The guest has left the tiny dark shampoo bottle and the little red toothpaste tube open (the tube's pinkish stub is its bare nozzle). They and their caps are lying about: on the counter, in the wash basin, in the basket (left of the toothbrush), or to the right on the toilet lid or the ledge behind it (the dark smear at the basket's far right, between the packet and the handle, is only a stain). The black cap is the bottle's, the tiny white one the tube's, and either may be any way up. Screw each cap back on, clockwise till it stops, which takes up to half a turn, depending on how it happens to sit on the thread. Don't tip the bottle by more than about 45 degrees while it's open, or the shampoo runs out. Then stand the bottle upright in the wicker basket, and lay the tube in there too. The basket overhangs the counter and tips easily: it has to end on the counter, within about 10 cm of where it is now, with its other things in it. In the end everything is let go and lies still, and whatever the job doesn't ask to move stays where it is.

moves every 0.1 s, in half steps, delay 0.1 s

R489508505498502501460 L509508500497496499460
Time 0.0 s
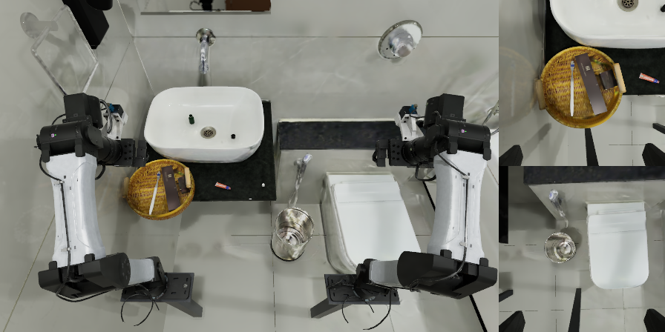C556 R595651358501589546600501497094 L418650359499587549600502499095

R478516509496506502460 L517518503496492497460
R457534517493512504460 L531534505492482493460
R445546525489518505472 L542544508491474491474
R445548529491522504481 L540542509492470493483
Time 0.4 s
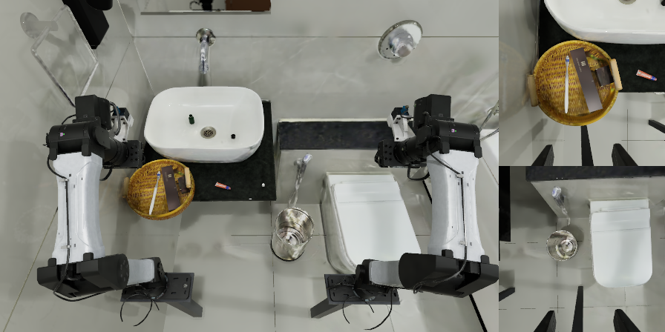C556 R589655359500590543600502497033 L423655359500590543600499503034

R447548533491528504494 L539542512494464492500
R448550535491530504500 L538542515494462492500
R444550536491532504500 L541548515491460491500
R462538528495526503500 L528536515494466492500
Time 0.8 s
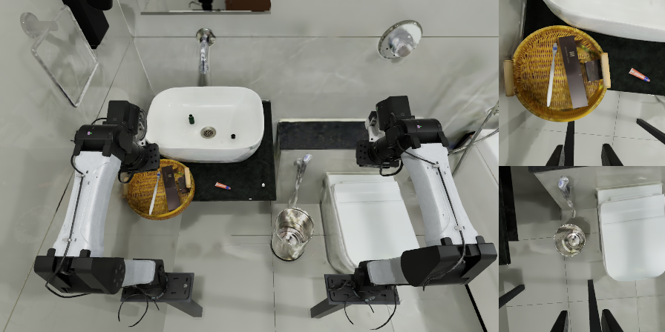C556 R578663363501593536599504488028 L431663359498593537599496515031

R461538526495526503500 L529542514494466492500
R457540526495528503500 L537546515494466492500
R443550530491528504500 L548556516489464492500
R456542524493522504500 L535544516493470495500
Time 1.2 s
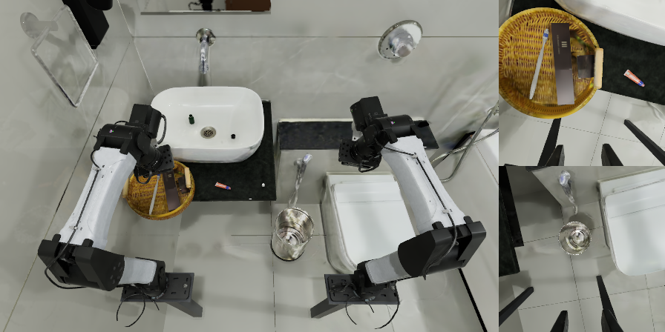C556 R569669367502595532598505479028 L438670361498595531596493529031

R459542525492524502500 L535546516493468495500
R454540525494524501500 L538550515493466495500
R439548530490526503500 L550560515490466494500
R453534527495522503500 L537550513491470495500
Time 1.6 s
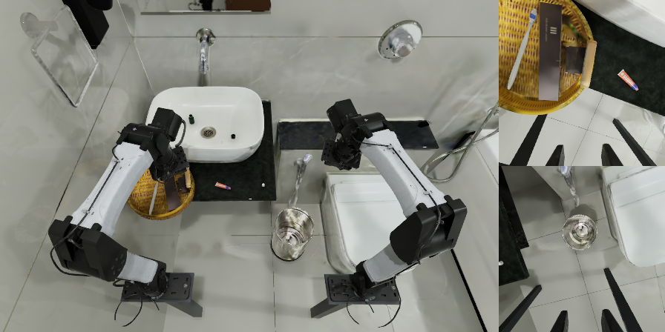C556 R561677370504597525595504470028 L445678362497597525591492541031

R454528529497522504500 L536550514493470495500
R452528528497524504500 L540550514492468493500
R438536533495524503500 L551562513489466492500
R451532527495520503500 L540552509490472494500
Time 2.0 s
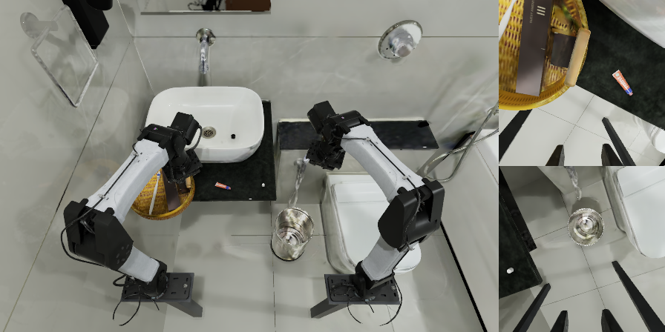C556 R552683374504598521592505462028 L452686365497598520585492553031

R452536526492520502500 L542552508489472492500
R450534525493522504500 L546552511488470490500
R435540527491522504500 L555562513486468489500
R449536514490518503500 L544550507488474493500
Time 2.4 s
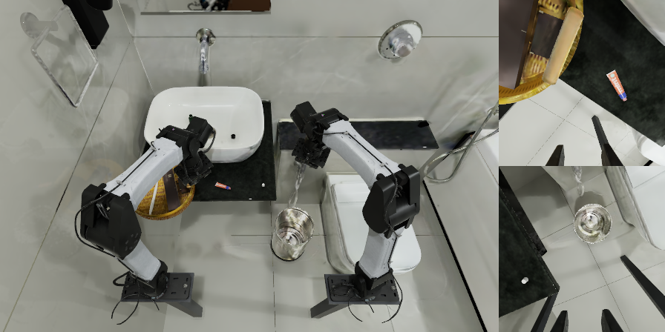C556 R544689379504598517589504454028 L459695366498599514577493564031

R449538514488520504500 L540540514488472490500
R447538515488522504500 L536532523490470489500
R435544521487522504500 L540536532488468488500
R450540507486516503500 L534526523489476492500
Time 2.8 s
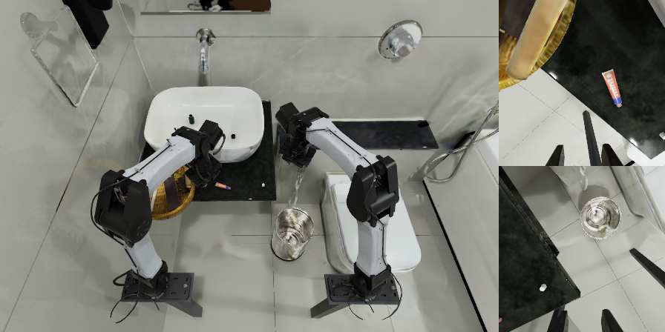C556 R533697385502599514584505446028 L465703370501600507566494575031

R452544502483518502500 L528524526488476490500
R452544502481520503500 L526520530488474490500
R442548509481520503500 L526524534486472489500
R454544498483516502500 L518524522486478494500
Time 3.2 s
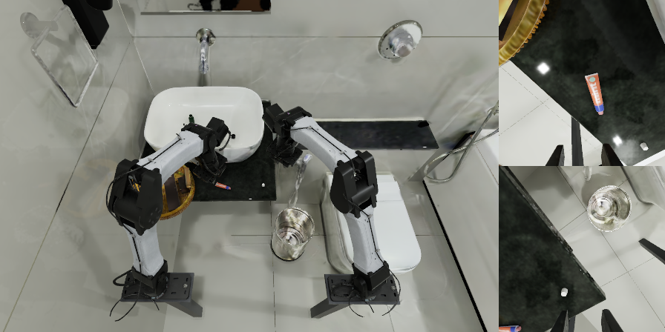C556 R525702388500600510579506440028 L470707375505600505559493580031

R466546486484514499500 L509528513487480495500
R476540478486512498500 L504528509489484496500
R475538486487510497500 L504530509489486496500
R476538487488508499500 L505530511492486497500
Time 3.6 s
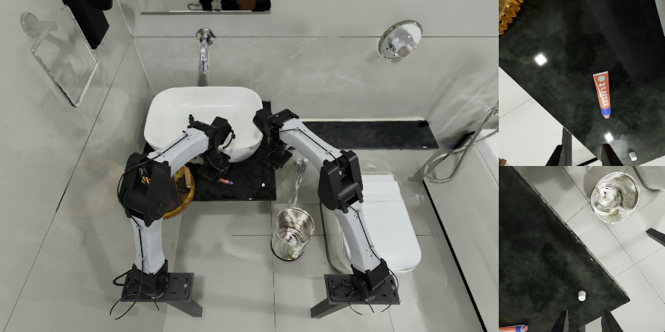C556 R520708388500600505576504435028 L471711377507600501553496585031

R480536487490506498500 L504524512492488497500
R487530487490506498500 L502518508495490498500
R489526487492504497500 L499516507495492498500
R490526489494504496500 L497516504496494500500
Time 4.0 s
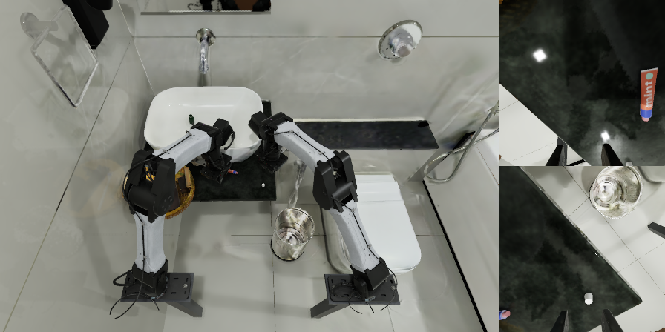C556 R517712388500600503574502433027 L473714379508600500550496586031

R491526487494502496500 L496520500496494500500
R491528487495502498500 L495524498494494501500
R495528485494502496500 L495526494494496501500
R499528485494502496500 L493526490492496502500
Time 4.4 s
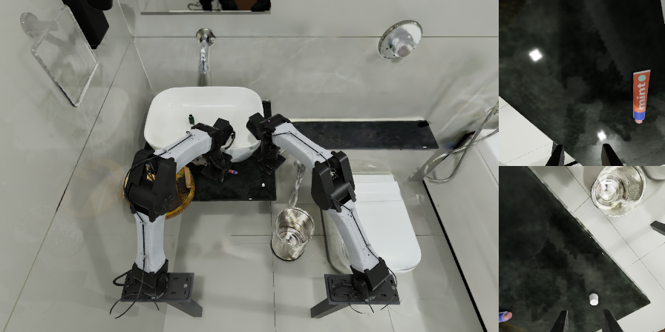C556 R515713387499600503574503433027 L473716380509600502549494587031

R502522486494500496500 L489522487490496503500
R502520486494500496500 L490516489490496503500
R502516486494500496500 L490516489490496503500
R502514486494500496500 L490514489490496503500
